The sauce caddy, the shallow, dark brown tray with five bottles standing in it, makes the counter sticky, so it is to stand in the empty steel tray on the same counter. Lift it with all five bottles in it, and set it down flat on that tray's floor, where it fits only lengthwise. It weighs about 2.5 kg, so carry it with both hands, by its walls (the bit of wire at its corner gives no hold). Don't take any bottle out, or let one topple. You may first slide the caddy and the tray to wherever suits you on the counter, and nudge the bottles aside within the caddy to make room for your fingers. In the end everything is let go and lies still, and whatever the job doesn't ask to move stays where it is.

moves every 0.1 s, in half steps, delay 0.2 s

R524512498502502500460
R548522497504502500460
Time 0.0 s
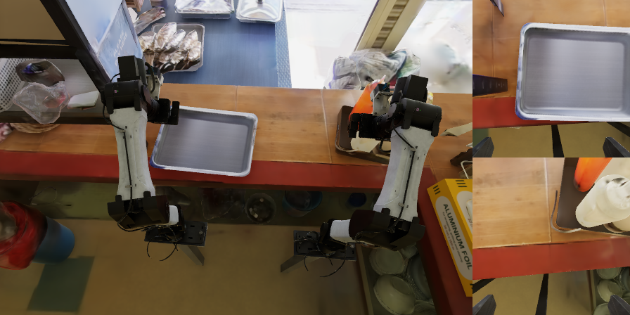C561 R602663363504589546600500491094 L448661373505588548600498493095

R568530495508502499460
R570524499512498499475
R567520504516494496484
R567518506518492496500
R567520508518490496500
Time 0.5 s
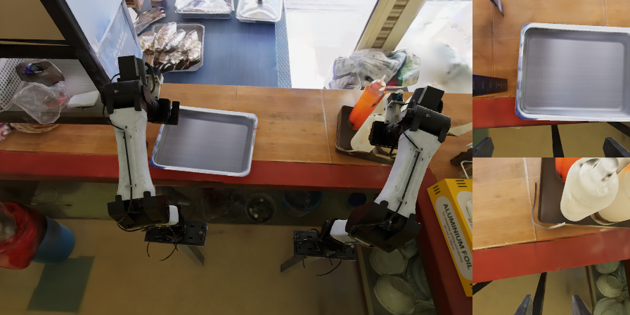C561 R613670361506590544599501484034 L448661373505588548600498493095

R567520510518490496500
R567522512518490496500
R570528513516490498500
R572532513514492499500
R572530513514492499500
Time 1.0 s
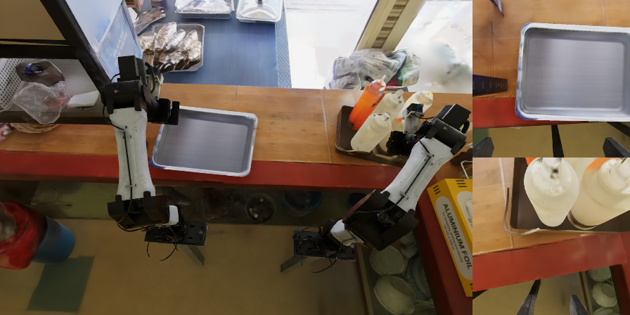C561 R629676359509586550598500482031 L448661373505588548600498493095

R572530513516492496500
R571528511516492496500
R573530511516494496500
R573530511516494498500
R573532511514494499500
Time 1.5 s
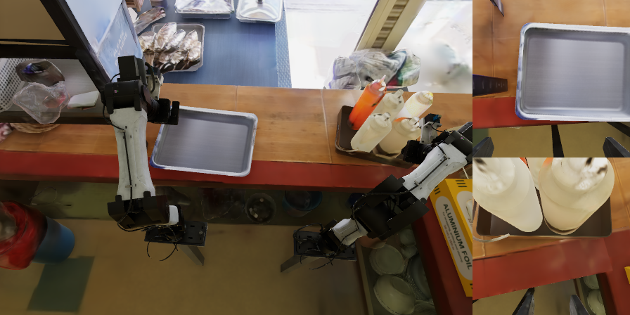C561 R647685358510583554598501480031 L448661373505588548600498493095

R573532511514494499500
R574530515516494496500
R576524517518494494500
R577522525518496494500
R577522531518496494500
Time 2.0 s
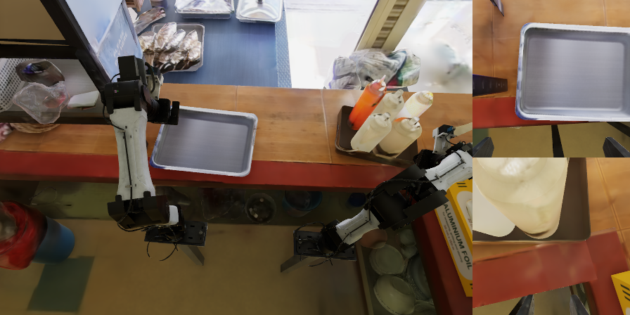C561 R662695357510581557597503478031 L448661373505588548600498493095

R574526539517496492500
R570530541517496492500
R549514533515496492500
R544510538514496495500
R538506541514496495500
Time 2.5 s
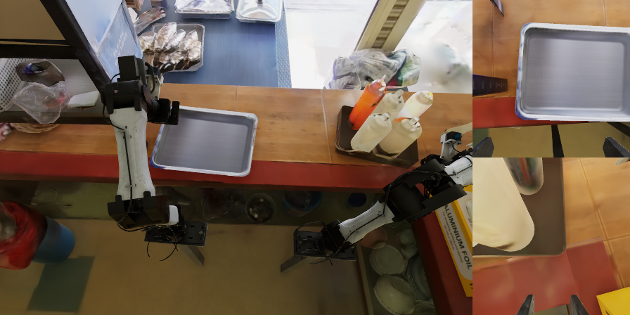C561 R675705360511579561597503477031 L448661373505588548600498493095

R538510542514496495500
R525510532512498499500
R517508530510498499500
R513502533510498499500
R511502535510498501500
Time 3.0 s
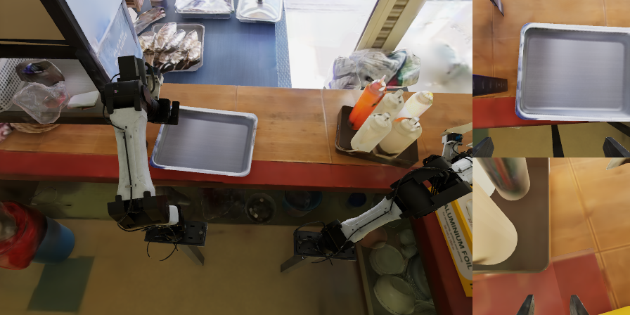C561 R681710364514576563597501477031 L448661373505588548600498493095

R509506535508498501500
R507504533508498501500
R507500531508498501500
R509500531508498501500
R509502529508498501500
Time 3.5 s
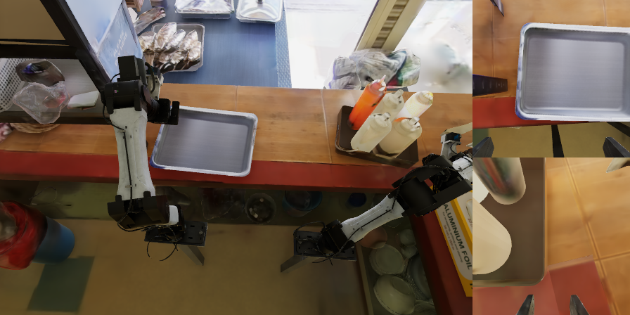C561 R683713367514575564597501477031 L448661373505588548600498493095

R506500525508498501500
R502496522508498501500
R502492520506498501500
R498494518506496503500
R498494518506496503500
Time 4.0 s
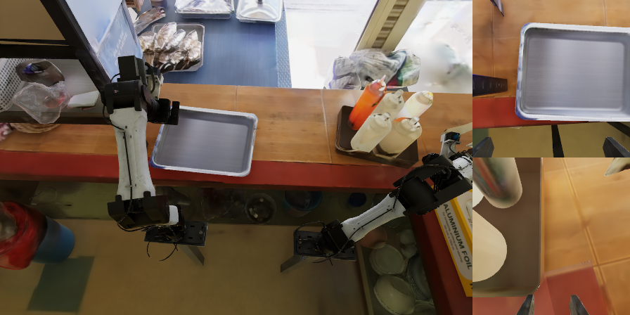C561 R684714368515575565597500477031 L448661373505588548600498493095

R498494518506496503500
R498496516504498504500
R497496510
R498496504
hold
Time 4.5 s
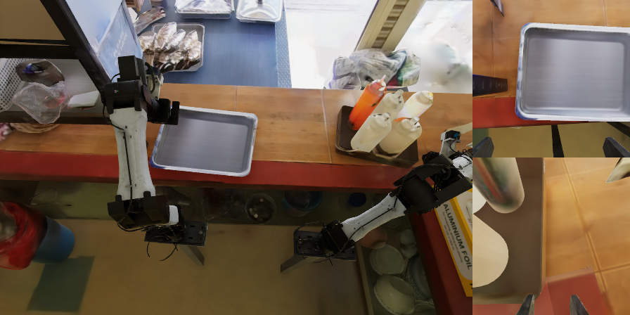C561 R685714371514573566598501478031 L448661373505588548600498493095

hold
hold
hold
R497518514500500502500
R497534532500500504500
R497548549
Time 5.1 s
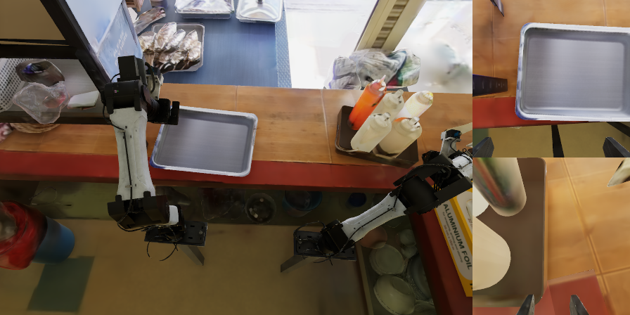C561 R684713371513573567598502478031 L448661373505588548600498493095

R497552557500498502500
R506530538
R515520533502502496500
R523516526501504492500
R521520530501504492500
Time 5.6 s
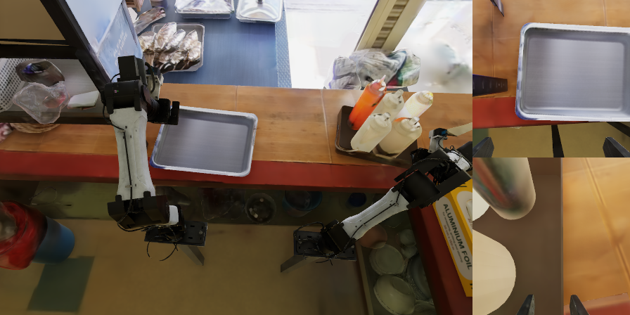C561 R681723379507574567598508481031 L448661373505588548600498493095

R514520523499504494500
R514518517499504494500
R517514514499504492500
R519512514499504492500
R517512514499504492500
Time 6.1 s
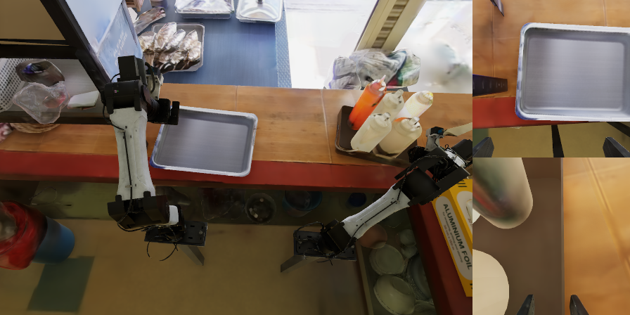C561 R682727383507573568598508481031 L448661373505588548600498493095

R513514515497504494500
R513514513497504494500
R515514513497502494500
R513512507497502494500
R512510503497504494500
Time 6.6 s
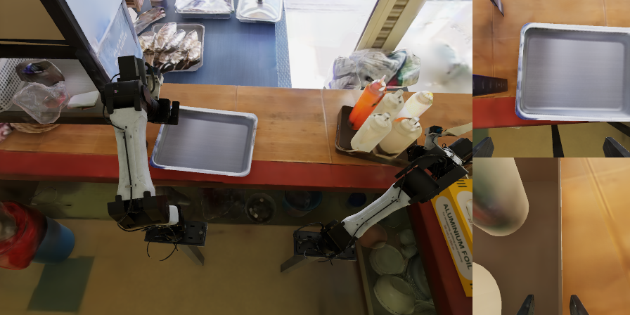C561 R684729387508572568598508480031 L448661373505588548600498493095

R510506499497504494500
R508504499497504492500
R508504499497502494500
R506506497497502494500
R504506498
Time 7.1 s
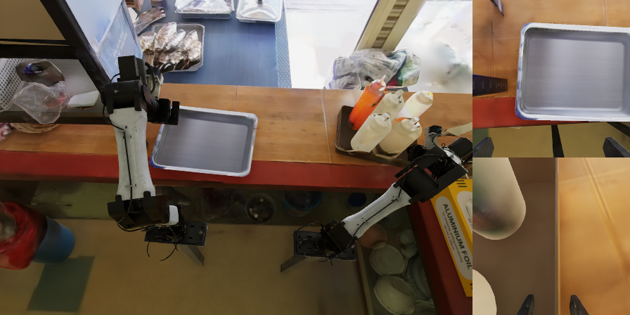C561 R684730388509572569598507480031 L448661373505588548600498493095

R502506498
R498508496
R496508496
R496506496
R496506496
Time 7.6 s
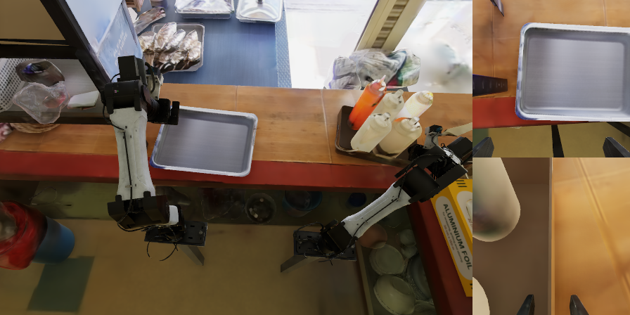C561 R686730388511572568598504479031 L448661373505588548600498493095

R496506496
R496506496
R496502498498500502469 L523512506502500500460
R496500500500500502469 L543524512502502500460
R495486509504498500489 L564532516504502500460
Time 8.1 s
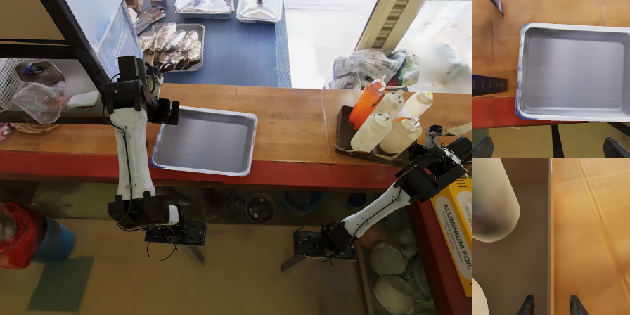C561 R686730388512572568598504479031 L448661373505588548600498493095

R493478515506496499500 L568524521510500501475
R478464526512488499500 L565520524514494501484
R463450538518480500500 L563518528516492500500
R435458538517474506498 L561518530516492498500
R408464541517470510498 L563518532516492498500
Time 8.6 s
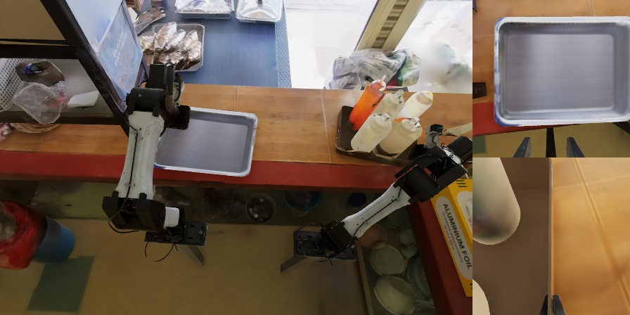C561 R686729388512571569598503479002 L462670374508589545599498487032

R387466537517470512498 L563520532516492498500
R369468535515468513498 L565520532514492499500
R355470536515466513498 L566524534514492499500
R345472539515464515498 L566526536512490499500
R366470543515464513499 L543518528510490499500
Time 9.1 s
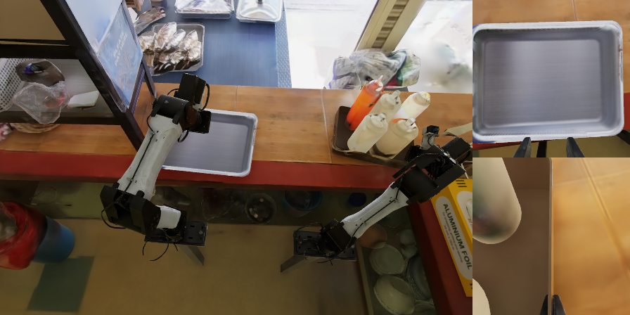C561 R681729387514571569597503477002 L476677377508587549599499485032

R361472542515464513498 L543518530510492499500
R357474538513464515498 L549520529512492499500
R342478531512464515498 L565528528512496499500
R363476535513462515498 L548522523508496499500
R359478534512462515498 L547520526510494499500
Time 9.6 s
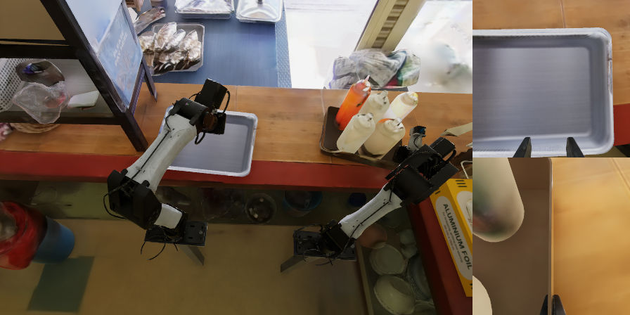C561 R669728386514571569597503478002 L487683381508585552599500486032

R500500500500500500498 L500500500500500500500
R500500500500500500498 L500500500500500500500
R505500506 L494498497
R503498506 L498496496
R503498506 L498496496
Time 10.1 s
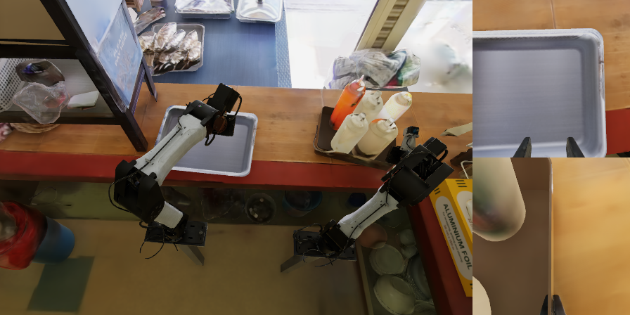C561 R664728385514571569597503477002 L493686382508585552599500486032

R503498506 L498496496
R503498506 L498496496
R503498506 L498496496
R505498506 L498496496
R510472519510494495499 L510502501
R513446533519492488498 L524508504
R516430539523492486499 L531512507502500500500
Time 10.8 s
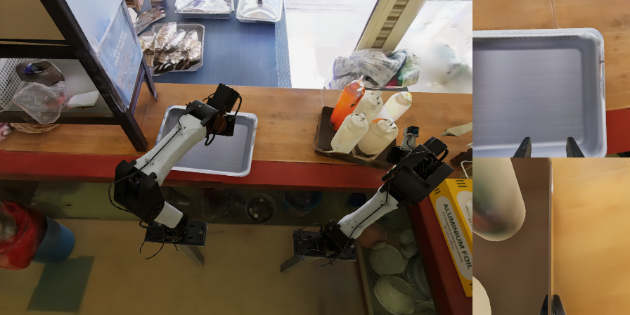C561 R664728386514571569597503478002 L493687382508585552599500486032

R507406552532486483498 L541518512504500500500
R498380566540478480499 L546524520506498499500
R495370573544476478498 L542522522506498499500
R495372573544476478498 L528516519506496501500
R497372571544476478498 L514510517506496501500
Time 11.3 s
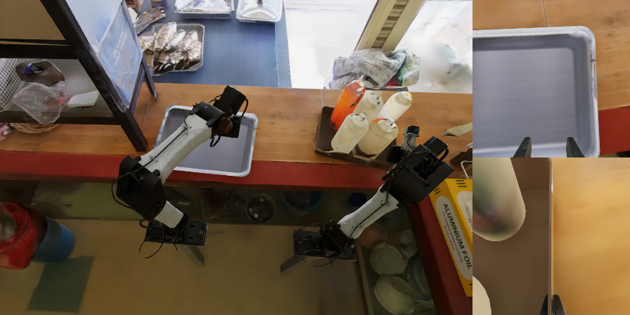C561 R664728386514571569597503478002 L498689382510585551599499483032

R497372571544476478498 L507504513506496501500
R497372571544476478499 L505506512504496502500
R497372571544476478498 L505506510
R495372571544476478498 L505506508
R497374571544476480499 L505506508
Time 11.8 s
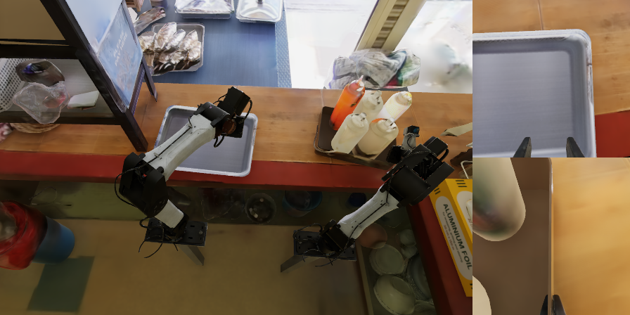C561 R664728386514571569597503478002 L500690383510584553599499484032

R467382570543470484499 L521514510
R438392568541464490498 L537522512504500500500
R415402556541466492498 L552526515
R402406544540470494498 L556524517506500497500
R391410533540472496498 L554522521508498497500
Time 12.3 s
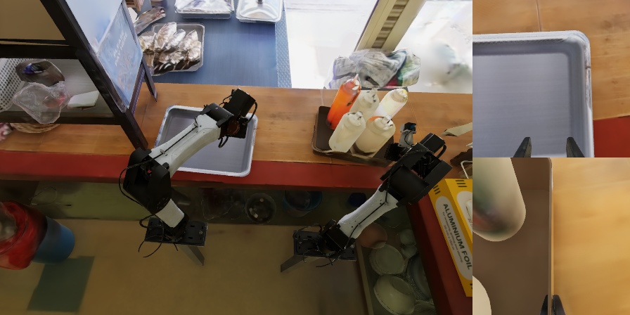C561 R661727389511571570598501483002 L504693385508584554599501484032

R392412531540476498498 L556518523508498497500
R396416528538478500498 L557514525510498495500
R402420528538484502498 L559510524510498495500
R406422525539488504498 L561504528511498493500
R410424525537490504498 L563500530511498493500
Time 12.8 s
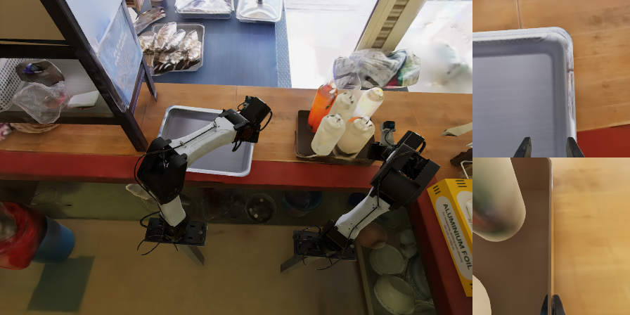C561 R642727390504571571600501493002 L514701386507584554598502483032

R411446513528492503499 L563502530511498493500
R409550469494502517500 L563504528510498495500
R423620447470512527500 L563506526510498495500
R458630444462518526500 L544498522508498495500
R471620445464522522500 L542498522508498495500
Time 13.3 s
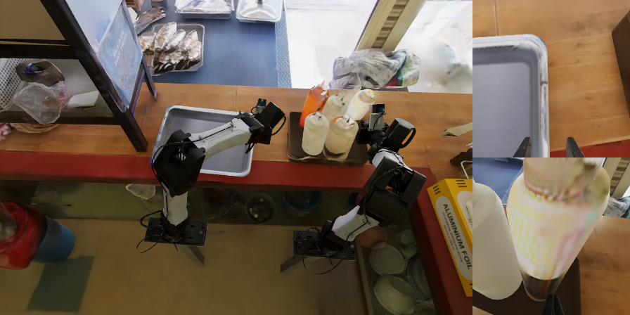C561 R622702400494544590599494509000 L526707390508582557598502483031

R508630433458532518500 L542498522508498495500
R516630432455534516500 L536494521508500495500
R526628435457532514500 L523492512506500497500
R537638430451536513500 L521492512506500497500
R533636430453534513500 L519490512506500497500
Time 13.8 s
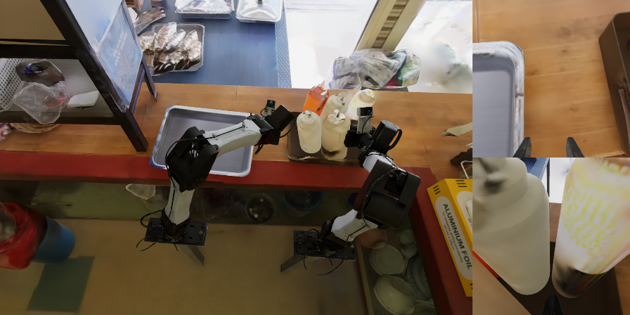C561 R613705399490546588599499512000 L533710392509580559598502482031

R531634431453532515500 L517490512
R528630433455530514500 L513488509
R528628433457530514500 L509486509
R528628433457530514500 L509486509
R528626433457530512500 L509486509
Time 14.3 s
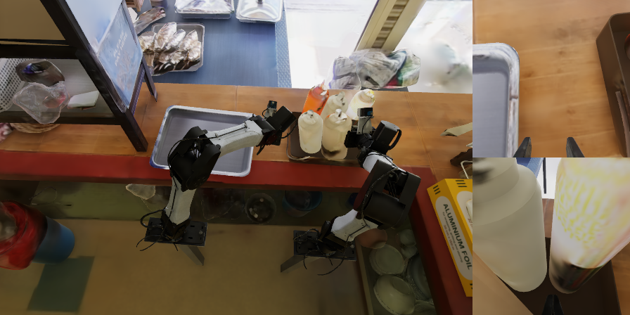C561 R614706398492548588600499509000 L535711393509580560598502482031

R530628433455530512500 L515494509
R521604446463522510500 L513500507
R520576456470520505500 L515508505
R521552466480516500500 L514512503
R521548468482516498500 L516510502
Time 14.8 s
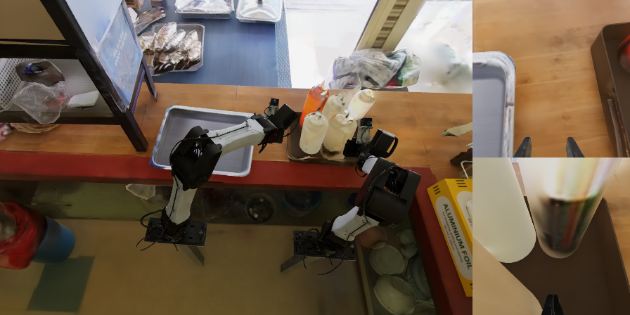C561 R618719391499561579600505497000 L537709394510578561598501482031

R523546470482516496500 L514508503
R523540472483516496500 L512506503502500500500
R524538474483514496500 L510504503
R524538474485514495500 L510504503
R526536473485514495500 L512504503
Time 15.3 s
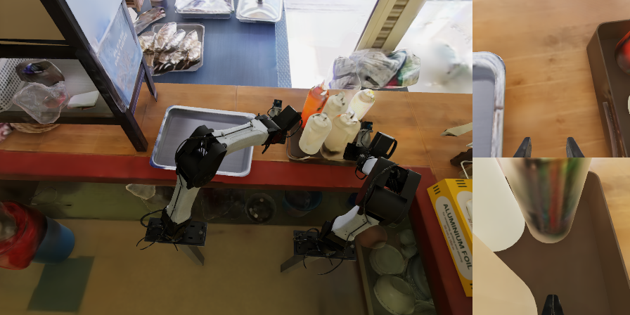C561 R620723388503566575600505492000 L540711395510578561598501482031

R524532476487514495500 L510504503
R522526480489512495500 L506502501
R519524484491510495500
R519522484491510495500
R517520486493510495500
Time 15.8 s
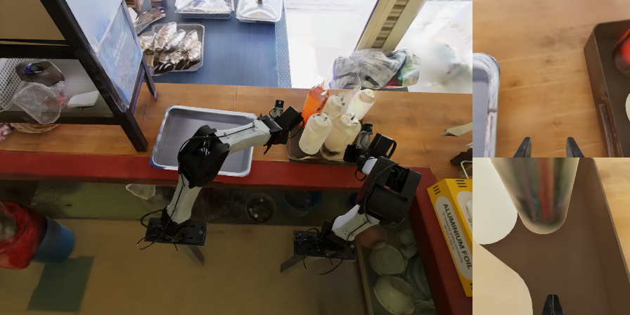C561 R621725386505569573599505489000 L541712395510578562598502482031

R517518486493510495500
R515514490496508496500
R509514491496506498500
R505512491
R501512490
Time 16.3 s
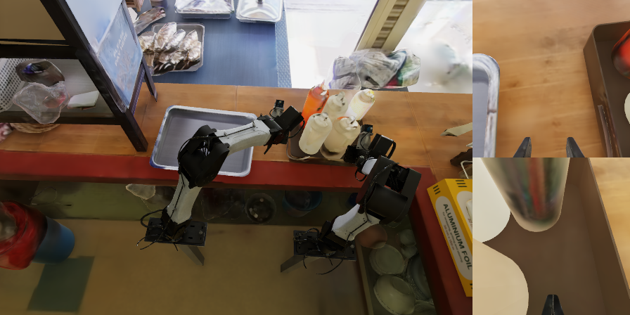C561 R622726386508569572599503487000 L541712395510578562598501482031

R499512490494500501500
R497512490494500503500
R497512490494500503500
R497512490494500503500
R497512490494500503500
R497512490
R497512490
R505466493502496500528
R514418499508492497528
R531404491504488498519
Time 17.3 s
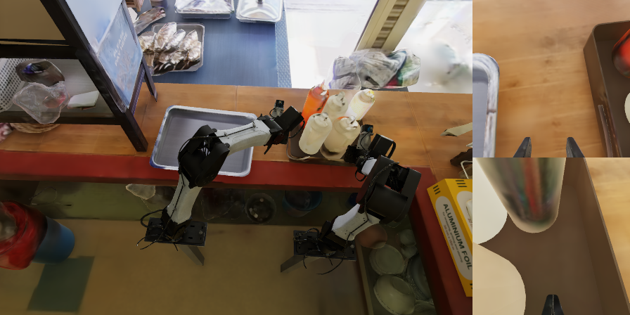C561 R622726386509569572599502486004 L541712395510578562598501482031

R543400490500486498500
R553404507502478496500
R558416516500472496500
R541458534502472496500
R523502546502474498500
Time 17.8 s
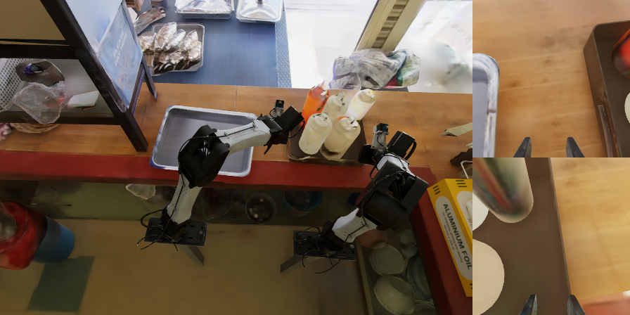C561 R631720379508575565599504484027 L541712395510578562598501482031

R499526552504478500500
R496514563512482497500
R503486574519484490500
R508472565521488488500
R510474559521490488500
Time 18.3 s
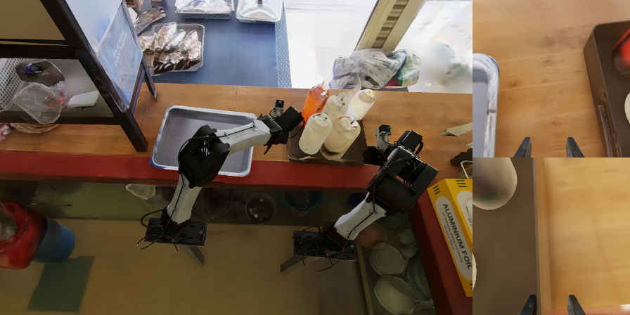C561 R636728381498582557599509490027 L541712395510578562598501482031

R513474555519492488500
R511478555519494488500
R511480553517494490500
R511482549515494490500
R510484545513494491500
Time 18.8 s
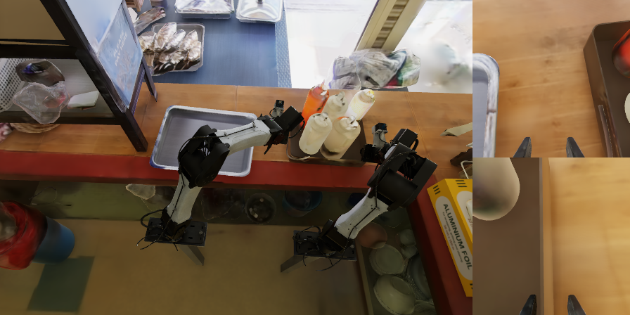C561 R636731385498581558599508493027 L541712395510578562598501482031

R510486543513496491500
R510482541513494493500
R508480539513494493500
R508478539513494493500
R508478539515494490500
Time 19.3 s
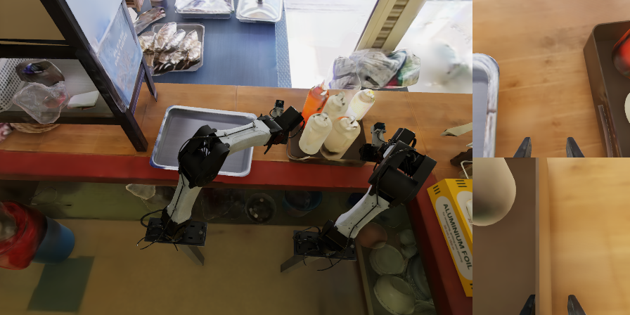C561 R636732387498581558599508493027 L541712395510578562598501482031

R508478539515494490500
R508478539515494490500
R508478539515494490500
R508478539515494490500
R508478541515494490500
R496452561525492490495
R484426582535490487495
R459432576532484495500
R438442562526480503500
R428452541521484510500
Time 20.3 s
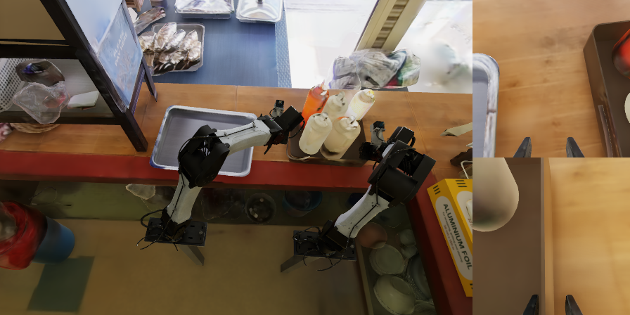C561 R636732388498581559600507493023 L541712395510578562598501482031

R409458531519484514500
R395460518517490514500
R388462509518496516500
R376464502516498519500
R372464502516498521500
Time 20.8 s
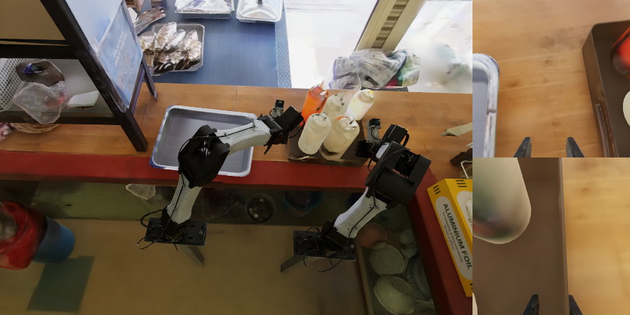C561 R632730391502578562600503493023 L541712395510578562598501482031

R386464509516496521500
R401464516516494519500
R434456524517494512500
R459448532521494508500
R474452525519494506500
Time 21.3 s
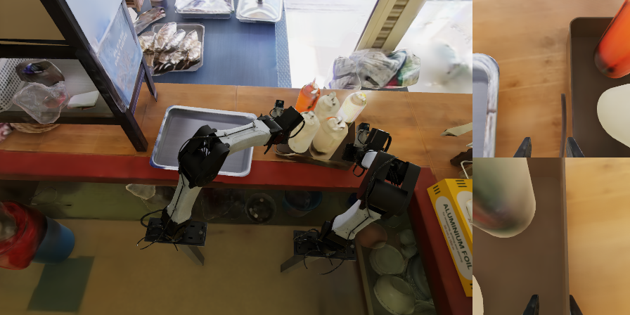C561 R620730386508578561598504482023 L541712395510578562598501482031

R482456518517492504500
R489458511516494502500
R493460509516494500500
R497460510516494498500
R502458516516494496500
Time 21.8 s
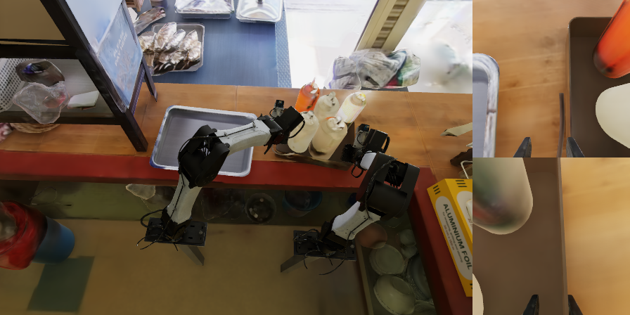C561 R620730384509579560598505479023 L541712395510578562598501482031

R504458518516494496500
R510456519518496494500
R513458515516496494500
R512458515515496492500
R508458515515496492500
